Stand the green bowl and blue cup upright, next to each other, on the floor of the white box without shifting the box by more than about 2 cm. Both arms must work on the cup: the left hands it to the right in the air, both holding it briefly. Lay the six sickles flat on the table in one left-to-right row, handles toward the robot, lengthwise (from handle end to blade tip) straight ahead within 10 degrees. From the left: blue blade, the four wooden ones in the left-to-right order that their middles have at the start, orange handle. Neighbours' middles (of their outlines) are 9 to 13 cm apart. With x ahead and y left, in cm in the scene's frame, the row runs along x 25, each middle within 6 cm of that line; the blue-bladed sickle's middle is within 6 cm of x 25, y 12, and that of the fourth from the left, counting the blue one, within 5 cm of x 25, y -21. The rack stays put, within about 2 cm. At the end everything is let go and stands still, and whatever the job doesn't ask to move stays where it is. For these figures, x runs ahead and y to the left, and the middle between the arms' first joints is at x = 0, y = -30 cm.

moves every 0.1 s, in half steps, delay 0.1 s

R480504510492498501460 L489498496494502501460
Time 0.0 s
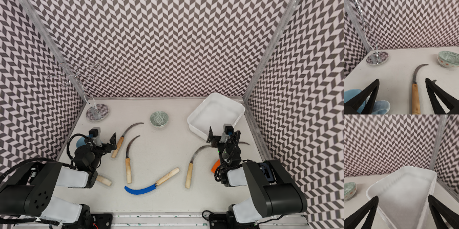C551 R558662357504504600600503496095 L410671357504517599600501496094

R460506519483496503460 L477496492490504500460
R435506533473494505464 L464492487484506501460
R430502540468494506484 L460490486479510502480
R443512534467498504491 L471498491477512502490
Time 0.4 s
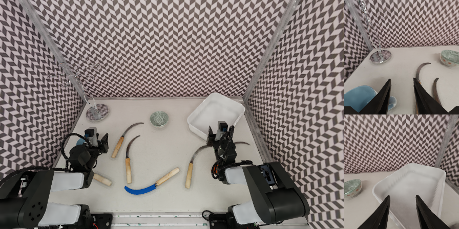C551 R548661362498512599600504501041 L404669355503521598600502497036

R446530529461498503500 L476504489473516501500
R442536528457498502500 L474512485469518500500
R446528527463498503500 L477510483471516501500
R442526530461498503500 L477504481471516501500
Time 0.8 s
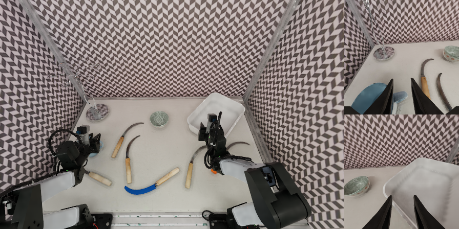C551 R538661367493528596600507505040 L397668353505532594600502494036

R438540527455498502500 L477502480471518501500
R443538524459498501500 L477500481476516500500
R441536524459498501500 L475498481476516500500
R439538523457498502500 L475498479473518501500
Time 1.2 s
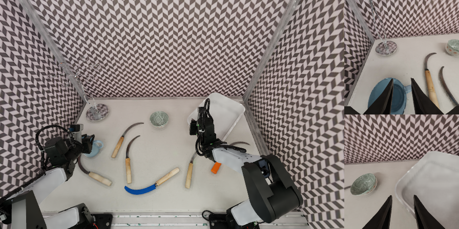C551 R527664372489543589599509507040 L391669351509544589599501490036

R443532522461498501500 L477494481477516502500
R439530521461496501500 L475494479477518502500
R435534520457494500500 L476504475474518499500
R437532519461494501500 L478506478474516499500
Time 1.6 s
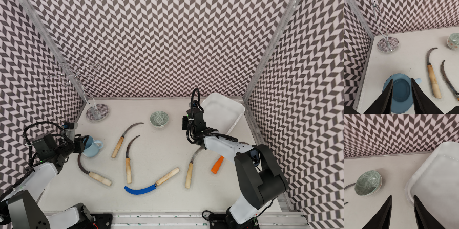C551 R517666378487558581599511508040 L384667349511553584599502485036

R432532518459492503500 L476504477474516499500
R430536513455492502500 L474504475474518499500
R437532513459492501500 L476504477476516500500
R440536507461492501500 L480508478478514500500
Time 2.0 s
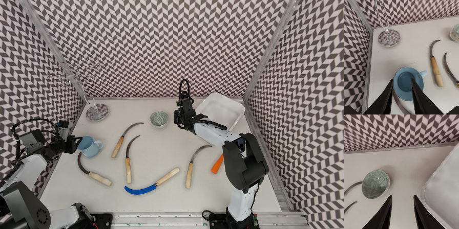C551 R506667385483569570598515510040 L377666347513563576598502481036

R450542497462492499500 L490514478480514498500
R453540499464494499500 L488514479482512497500
R460538497468494498500 L487510481484510497500
R469532492474496499500 L492504486488510498500
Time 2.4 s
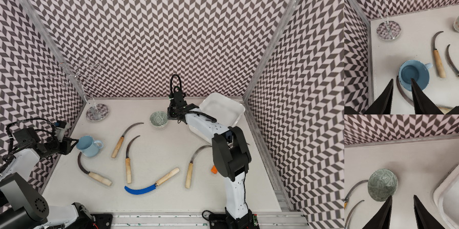C551 R498670388480578559598517511040 L373669344516570569597501477036

R480532488478496498500 L499502492492508499500
R486532487480496498500 L503506494492508499500
R487532492484496499500 L503508496493506497500
R487532494486496499500 L500506498494504499500
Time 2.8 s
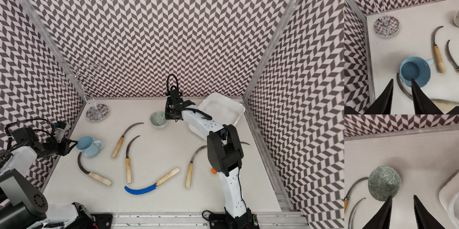C551 R496673387479583552598517511040 L373670343518573566596500474036

R489530496486496499500 L498506498494504499500
R488528498486498499500 L498506498494502501500
R490522500488498500500 L498506500494502499500
R493518497492498501500
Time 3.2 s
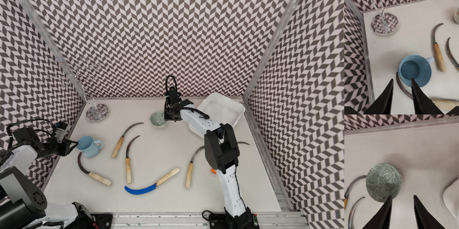C551 R494676388479585548598518512040 L373672343519575564596499473036

R497514495494500501500
R499512496 L500496500
R499512496 L500494500
R499512496 L500496500
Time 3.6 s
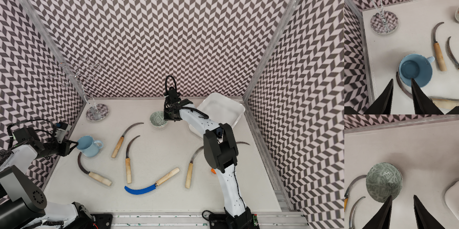C551 R494677387478586547598519512040 L373672343519575563596499473036

R499512496
R500510498
R500508498
R500504500
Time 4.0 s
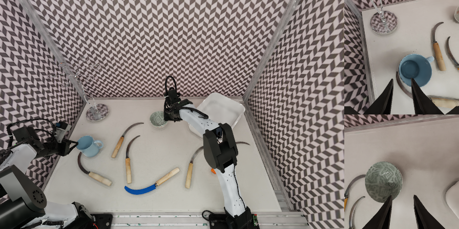C551 R494678387478586545598518511040 L373672343520575563596498472036

hold
R498494502
R498494502
R498494502
R498496502
R498496502
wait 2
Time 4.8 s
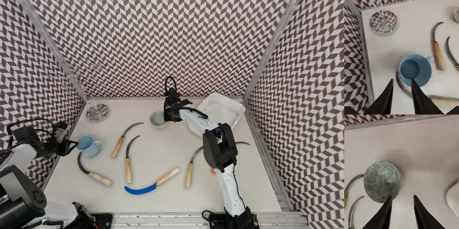C551 R494678387478586545598519511040 L373672343520575563596498472036

hold
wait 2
R492516519 L499510518
R488530532 L498520532
R486540540 L497526540
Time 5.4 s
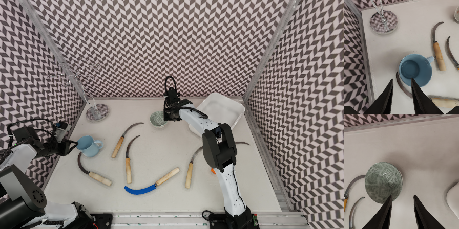C551 R493679390478586547597519511040 L373673344520576562596498472036

R496536524 L498518532
R499532514 L497514526
R500522510 L498512522
R499520514 L500518520
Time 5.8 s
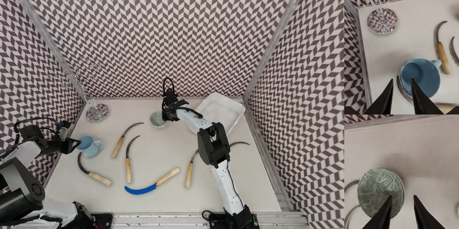C551 R491685392479587545598518511040 L373676348520575562596498471036

R497522514 L503520517
R497522514 L504522513
R497518516 L504524509
R497514518 L507526507
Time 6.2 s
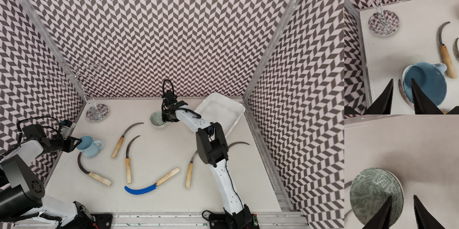C551 R491689393479588544598518511040 L372678351519575564596499471036

R495512517 L509528506
R495508515 L510526502
R497504514 L508522499
R498500512 L507518497
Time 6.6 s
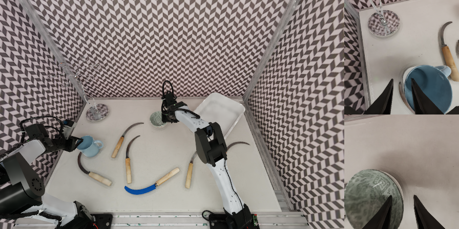C551 R490691394479587544598518511040 L373679352519575564596500471036

R498498510 L507518495
R500498510 L507518495
R500498510 L509518494
R501500508 L507514495
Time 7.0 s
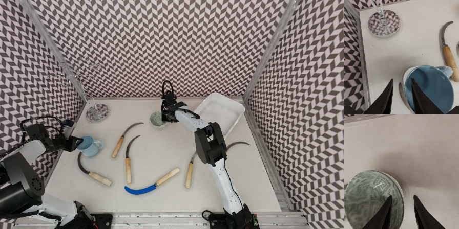C551 R490690394479587545598518511040 L373680352519575563596499472036

R501502506 L505508497
L500504498
L500504498
L500504498
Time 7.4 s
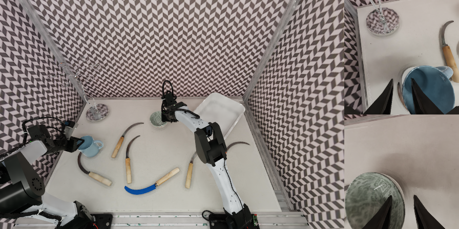C551 R490691395478586545598519511040 L373681352519575563596499473036

L501504496
L501502496
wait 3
R500498498498498500460 L500500498500500500464
R500500498498498500460 L500500498500500500464
R500500498498498498483 L500500498500500500485
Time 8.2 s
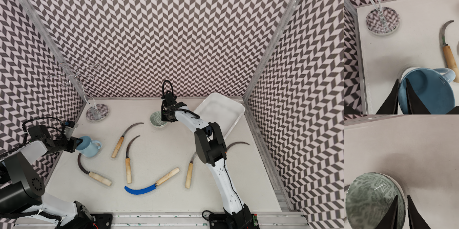C551 R490690395478586545598519511007 L373681352519575563596499473011

R501500496498500498494 L500500498500500500489
R501500496498500498493 L500500498500500500489
R503500496498500500493 L500500498500500500489
R502500498
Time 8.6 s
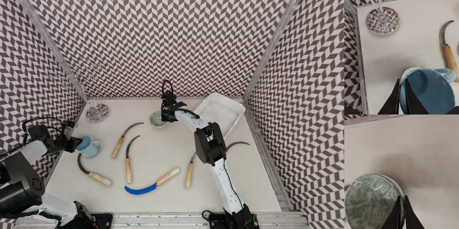C551 R490690395478586545598519512007 L373681352519575563596499473011

hold
hold
hold
hold
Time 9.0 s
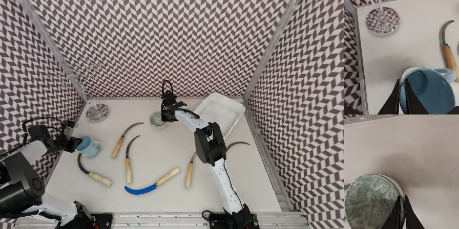C551 R490690395478587545598518512007 L373681352519575563596499473011

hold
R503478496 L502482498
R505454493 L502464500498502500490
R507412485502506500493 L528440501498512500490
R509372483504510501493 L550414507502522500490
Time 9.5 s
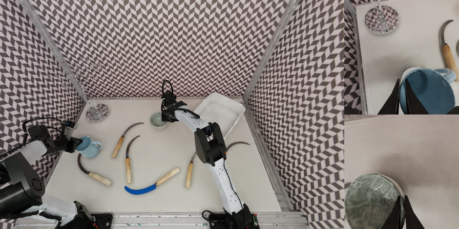C551 R491690393480589542598517511007 L375681350521577560596496472011

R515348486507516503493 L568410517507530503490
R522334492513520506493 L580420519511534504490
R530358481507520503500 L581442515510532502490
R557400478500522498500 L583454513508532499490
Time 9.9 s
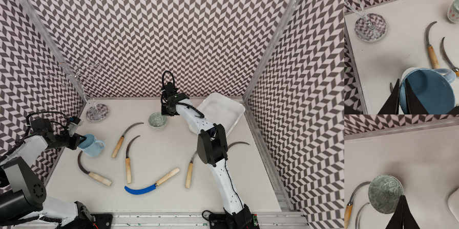C551 R492670393480586546598520506000 L386674351528578556591497458011

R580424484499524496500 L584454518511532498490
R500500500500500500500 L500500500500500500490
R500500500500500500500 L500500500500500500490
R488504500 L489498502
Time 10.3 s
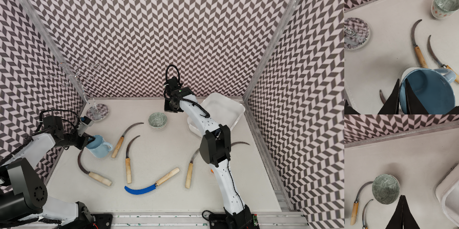C551 R497666393483587546598519500000 L392676349532580551588495452011

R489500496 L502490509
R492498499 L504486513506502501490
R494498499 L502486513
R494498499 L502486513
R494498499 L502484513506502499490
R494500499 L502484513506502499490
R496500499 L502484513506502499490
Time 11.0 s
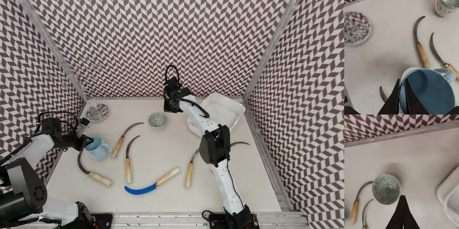C551 R496666392482587546598519501000 L392676349532580550588495452011

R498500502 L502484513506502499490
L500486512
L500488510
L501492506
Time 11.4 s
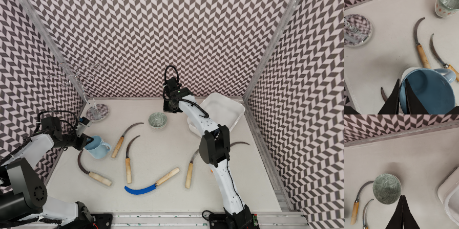C551 R495666392482587546598519502000 L392675350532580551588496452011

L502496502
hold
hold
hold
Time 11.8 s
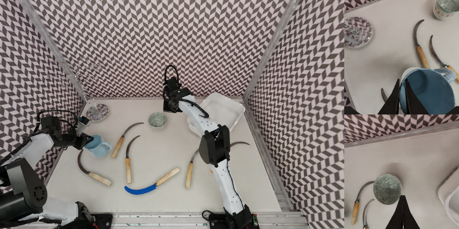C551 R495666392482587546598519502000 L392674350533579552587496452011

hold
R494518489500494498540
R488530479500490498540
R483532472502488498525
R480490486509490504500
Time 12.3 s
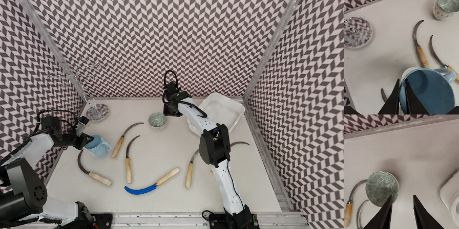C551 R495678388485591540599515503039 L392674350533579552587496451011

R478456498517490509500
R479446502519490510500
R485456495515490509500
R483468491511490506500
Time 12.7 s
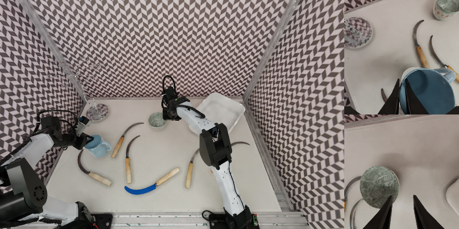C551 R493679388482589543598516507039 L392674350533579552587496451011

R483474491509490506500
R483474491509492506500
R485470491509492506500
R487464494509492506500
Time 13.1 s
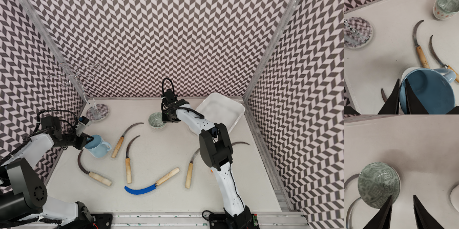C551 R492682386481589542598516511039 L392674350533579552587496451011

R489458496509494506500
R490456498509496506500
R493456497507496505500
R494458497507496505500
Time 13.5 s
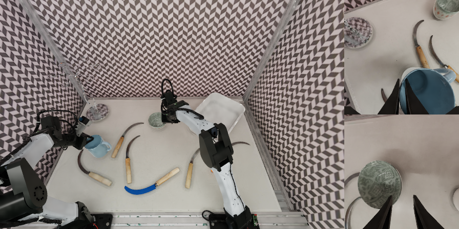C551 R491682386480588543598516512039 L392674350533579552587496451011

R494458497507498505500
R494458497507498505500
R494462499505498505500
R496476499
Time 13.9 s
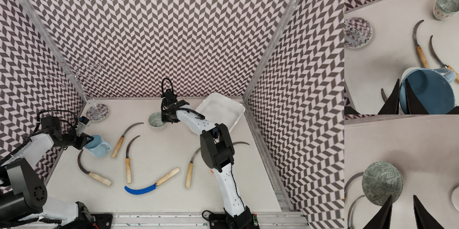C551 R491677386478587545598518513039 L392674350533579552587496451011

R498494500
R500504500
R500504500
R500504500
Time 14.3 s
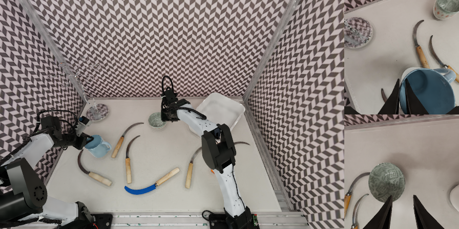C551 R490676385477586545597519514039 L392674350533579552587496451011

R502504500
R502504500
R502504500
hold
R500504500
R500506500
R502508500
R502508500
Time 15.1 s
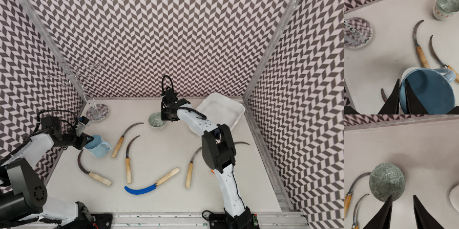C551 R490676386477586545597519514039 L392674350533579552587496451011

R499530514
R499548526
R499560536
R496566532
R497554528
R496538524502502502500
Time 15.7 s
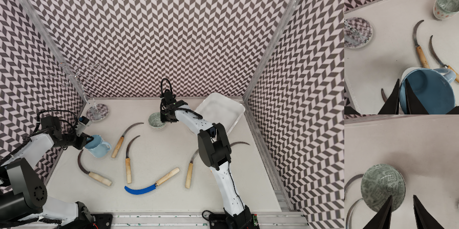C551 R489685388478588543597517515039 L392674350533579552587496451011

R494526523
R494524521
R496526520
R497530518
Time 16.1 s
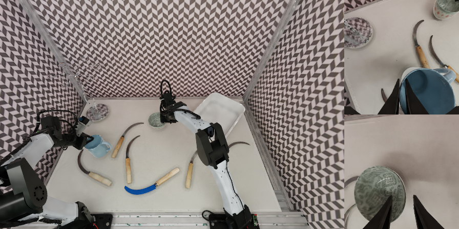C551 R488687390477587544597518515039 L392674350533579552587496451011

R497530518
R497528516
R497522514
R500516512
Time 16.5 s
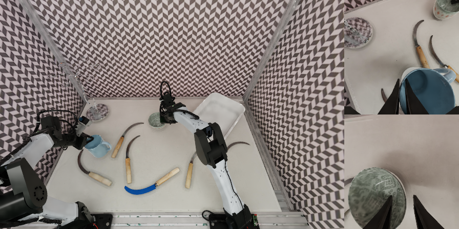C551 R488690391477587543597518515039 L392674350533579552587496451011

R500512512
R500512510
R500514510
R502514509
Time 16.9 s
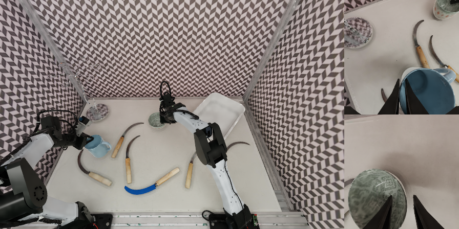C551 R487690392477587544597518515039 L392674350533579552587496451011

R503510505
R504504503
hold
hold
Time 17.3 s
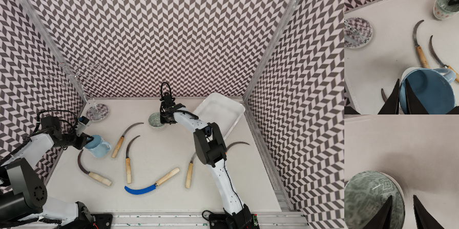C551 R488691392477587544597518514039 L392674350533579552587496451011

hold
hold
R500500498498502500461
R500500498498502500461
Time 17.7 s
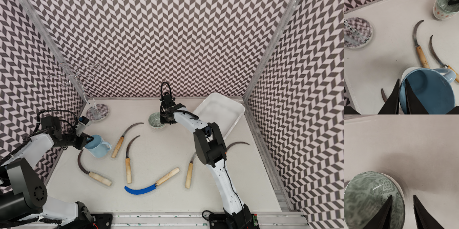C551 R488691392477586545597519514017 L392674350533579552587496451011

R500500498498502498483
R500500498498500498493
R500500498500500498493
R502500498500500498493
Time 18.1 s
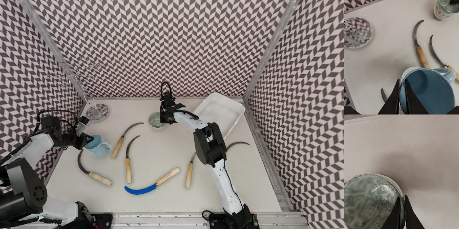C551 R488691392477587544597519514008 L392674350533579552587496451011

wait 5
R505476497 L506488501
R507454493 L512476500
R510426488500506498493 L530472504500504500490
R509398485502508500493 L548468505500508500490
R506372487506512503493 L558470505500512502490
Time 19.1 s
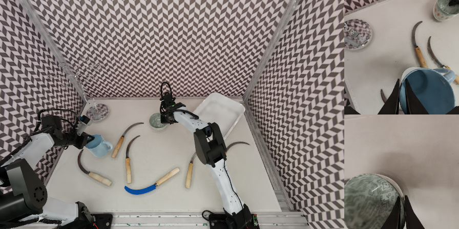C551 R490691390482590541598515511008 L396672351535578551586496449011

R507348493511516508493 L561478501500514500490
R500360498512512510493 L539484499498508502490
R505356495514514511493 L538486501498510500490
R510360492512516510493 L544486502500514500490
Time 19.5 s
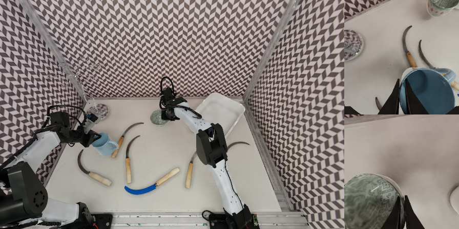C551 R492679390485589542599514504008 L404670352539578549581496442011

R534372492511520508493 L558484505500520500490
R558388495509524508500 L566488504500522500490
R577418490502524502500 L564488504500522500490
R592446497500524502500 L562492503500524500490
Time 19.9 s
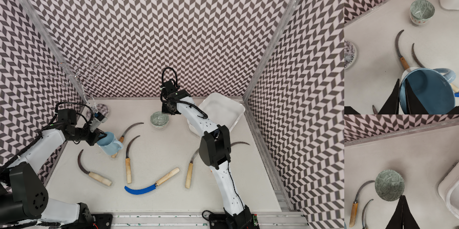C551 R497664390486587548598517496000 L414668353544578545575497433011

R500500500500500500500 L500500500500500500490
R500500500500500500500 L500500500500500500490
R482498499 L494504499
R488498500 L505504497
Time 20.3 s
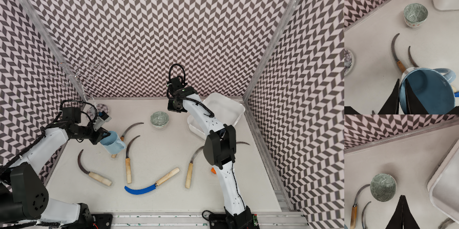C551 R502663390489587548598517492000 L416667353545578545573498431011

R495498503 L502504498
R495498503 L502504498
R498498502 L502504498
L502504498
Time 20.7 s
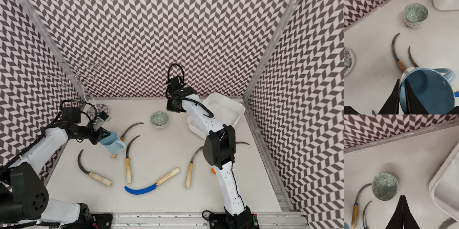C551 R501662390489587548598517492000 L416667353545578545573498431011

L502504498
L502504498
R489516496500494502540 L502504498
R479532492500488502540 L502504498
R470546486500480502525
R466538484502476502500
